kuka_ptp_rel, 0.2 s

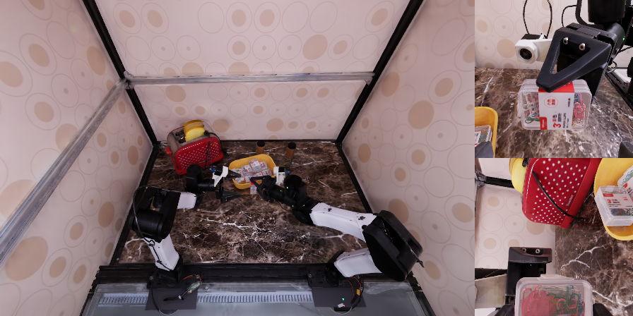R joints 38 81 37 30 -15 76, 311 -14 188, 59 77 -24, -1 -29 -96, 52. L joints -15 101 40 57 76 2, 305 59 185, -1 -100 -1, -100 1 3, 94. Camera -140 57 880, 65 0 -76, 0 -100 -1

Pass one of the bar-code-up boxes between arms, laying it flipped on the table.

R: PTP_REL {A1 0.04, A2 -0.13, A3 0.03, A4 0.13, A5 0.11, A6 0.06}
R: GRIP(11.4)
L: PTP_REL {A1 -2.27, A2 0.84, A3 0.62, A4 1.17, A5 -2.08, A6 -0.94}
